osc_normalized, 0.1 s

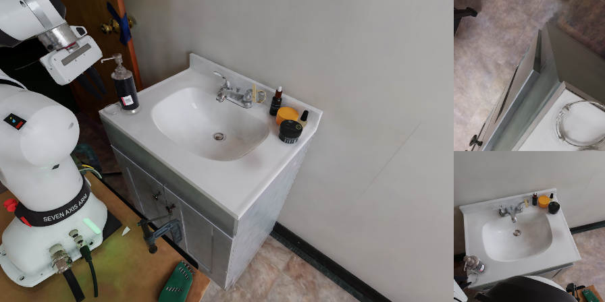R 277 279 75, 16 -36 -92, 87 49 -4, 24. Camera -39 -440 534, 58 38 -72, 59 -80 6

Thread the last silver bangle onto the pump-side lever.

[-0.003, -0.005, -0.003, 0.003, -0.005, 0.001, 0.44]
